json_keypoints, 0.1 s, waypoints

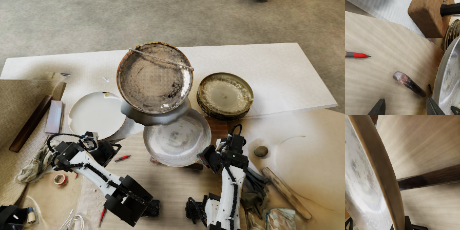R 198 -106 159, 38 55 -74, -49 -56 -67, 5. L 195 251 192, 58 -41 -70, 42 -59 69, 45. Camera -102 7 986, 52 1 -85, 5 -100 1
{"right": {"points": [152.0, -172.1, 248.5, 203.7, -98.6, 167.9, 191.4, -112.6, 151.1]}, "left": {"points": [124.9, 300.2, 276.1, 208.3, 231.9, 214.3, 181.3, 270.2, 169.4]}}

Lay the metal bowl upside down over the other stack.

{"right": {"points": [157.9, -171.6, 271.3, 211.5, -99.1, 191.4, 203.6, -111.2, 177.6]}, "left": {"points": [123.2, 299.8, 274.2, 203.7, 230.9, 209.2, 174.6, 269.3, 165.2]}}
